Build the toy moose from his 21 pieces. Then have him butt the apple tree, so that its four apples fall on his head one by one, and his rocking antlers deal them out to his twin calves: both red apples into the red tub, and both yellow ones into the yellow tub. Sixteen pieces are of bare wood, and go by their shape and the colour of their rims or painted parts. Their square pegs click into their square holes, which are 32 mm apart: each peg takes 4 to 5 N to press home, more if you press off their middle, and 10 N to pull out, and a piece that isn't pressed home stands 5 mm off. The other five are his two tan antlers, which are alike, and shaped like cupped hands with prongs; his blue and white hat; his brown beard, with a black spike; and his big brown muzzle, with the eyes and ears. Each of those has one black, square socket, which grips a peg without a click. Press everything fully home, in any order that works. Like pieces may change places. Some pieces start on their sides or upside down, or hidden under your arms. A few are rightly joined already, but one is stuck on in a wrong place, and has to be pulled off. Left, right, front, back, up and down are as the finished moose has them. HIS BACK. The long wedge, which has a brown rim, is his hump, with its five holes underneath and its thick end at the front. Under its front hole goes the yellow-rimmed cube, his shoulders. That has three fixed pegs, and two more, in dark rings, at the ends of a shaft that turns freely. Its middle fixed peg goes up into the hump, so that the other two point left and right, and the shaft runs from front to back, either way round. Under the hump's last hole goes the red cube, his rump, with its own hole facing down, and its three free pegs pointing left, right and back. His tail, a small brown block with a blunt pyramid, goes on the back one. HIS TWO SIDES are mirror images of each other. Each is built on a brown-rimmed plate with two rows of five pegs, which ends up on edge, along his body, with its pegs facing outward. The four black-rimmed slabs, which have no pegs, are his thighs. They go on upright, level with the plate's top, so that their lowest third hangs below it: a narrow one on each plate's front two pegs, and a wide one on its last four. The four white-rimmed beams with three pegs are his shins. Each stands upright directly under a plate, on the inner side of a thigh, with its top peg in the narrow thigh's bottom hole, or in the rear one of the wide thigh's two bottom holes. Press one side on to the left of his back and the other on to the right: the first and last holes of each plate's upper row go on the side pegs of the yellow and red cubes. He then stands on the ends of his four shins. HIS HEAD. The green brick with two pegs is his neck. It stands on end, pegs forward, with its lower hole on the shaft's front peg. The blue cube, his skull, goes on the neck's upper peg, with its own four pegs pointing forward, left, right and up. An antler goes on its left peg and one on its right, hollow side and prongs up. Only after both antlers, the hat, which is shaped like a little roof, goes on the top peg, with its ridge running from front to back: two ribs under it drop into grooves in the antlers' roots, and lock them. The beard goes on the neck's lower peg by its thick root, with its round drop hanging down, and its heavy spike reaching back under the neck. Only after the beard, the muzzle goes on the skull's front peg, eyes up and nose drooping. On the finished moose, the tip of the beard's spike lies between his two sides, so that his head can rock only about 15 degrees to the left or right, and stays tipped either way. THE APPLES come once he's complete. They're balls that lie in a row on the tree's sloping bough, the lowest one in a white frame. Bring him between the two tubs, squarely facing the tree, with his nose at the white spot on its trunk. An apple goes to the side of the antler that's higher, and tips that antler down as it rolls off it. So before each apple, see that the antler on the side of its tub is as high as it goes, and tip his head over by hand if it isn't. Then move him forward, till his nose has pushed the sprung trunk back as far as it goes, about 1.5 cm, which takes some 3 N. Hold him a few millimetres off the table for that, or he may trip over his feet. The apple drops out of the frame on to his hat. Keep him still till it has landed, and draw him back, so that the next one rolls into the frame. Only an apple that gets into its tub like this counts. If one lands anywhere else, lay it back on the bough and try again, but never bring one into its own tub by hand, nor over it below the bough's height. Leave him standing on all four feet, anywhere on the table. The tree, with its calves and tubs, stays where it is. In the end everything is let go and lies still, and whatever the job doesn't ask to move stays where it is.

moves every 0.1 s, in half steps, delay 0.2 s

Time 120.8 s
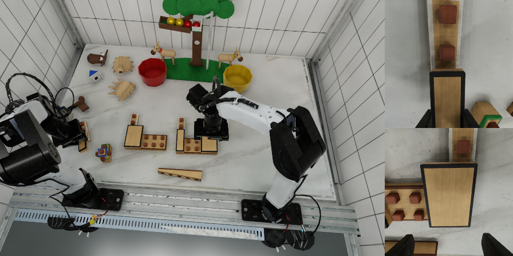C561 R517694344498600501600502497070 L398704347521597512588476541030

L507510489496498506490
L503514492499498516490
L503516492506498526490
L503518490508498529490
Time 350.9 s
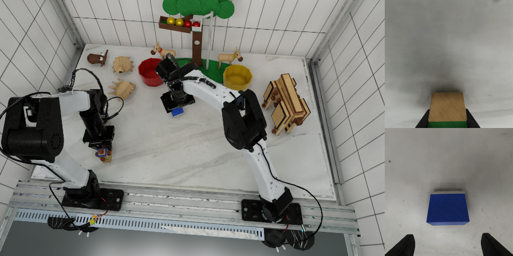C561 R485698383487596523591502542069 L418711340504596474599500513031

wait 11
R514480503495508508500 L500474500
R527458508491518517500 L498448500
R534440505488522523500 L509428519510506497490
R543422509486528525500 L517418545522514494490
R538416503486528527495 L544434583541528489490
R532418498484526527495 L566454607555540484490
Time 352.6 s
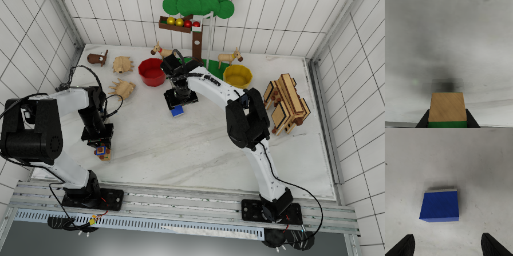C561 R491694385484596521594509533069 L419704343504597477599499511031

R529418492484526529495 L591468626567550479490
R529416490484526531500 L603472647576552476490
R531412488484526531500 L620462654584554472490
R533408490484526531500 L630456655588556469490
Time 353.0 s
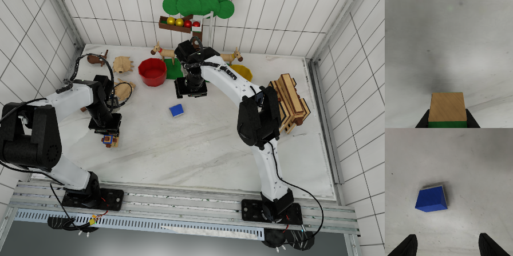C561 R497684386476595517596521519063 L430701356507600499599493488031

R533410486484526531500 L641444644590558467490
R531412482484526531500 L650436629590558467490
R530412476482524531495 L657420611590558465490
R530412478484524531495 L662406600592558465490
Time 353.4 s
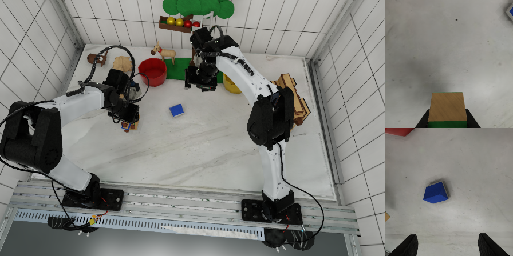C561 R505671386465592516594535501062 L452697375526591533589491455031

R530412476484524531500 L664390580594558463490
R532412472484524531500 L665378564593556461490
R530412470484524533500 L661360538593556459490
R528412468484522533500 L658346523595554457490
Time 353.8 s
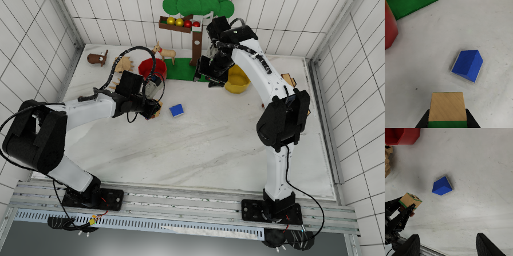C561 R511660384456588515588546486058 L475689382550570551572500430031

R528412466484522533500 L648334497597552455490
R525412462484522533500 L639328478597552453490
R525414460484522533500 L623322455595548451490
R525414458484520533500 L612314440595546449490
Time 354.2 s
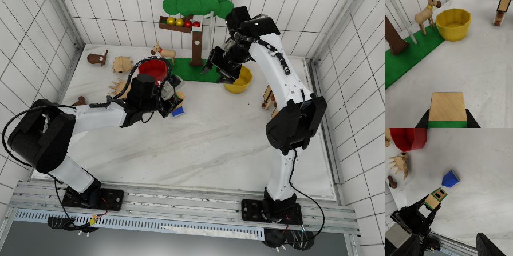C561 R518649381447583516578555472058 L497674379573540555553517417031

R525416456484520533500 L594310419594544445490
R526420450482520533500 L579310404594542443490
R526422446480520534500 L555322396588536443490
R524424444481520536500 L536332393582532444490
